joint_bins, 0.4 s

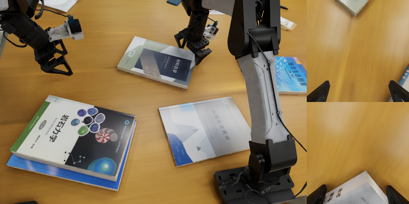R joints 4 145 125 -67 4 69, 499 -284 15, 6 -6 -100, -91 -42 -3, 95. L joints -10 120 93 -53 27 65, 417 158 87, 8 -47 -88, -98 -20 1, 95. Camera -112 28 567, 58 -18 -80, -18 -98 9

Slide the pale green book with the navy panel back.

136 122 117 132 114 142 255 128 128 128 128 128 128 255
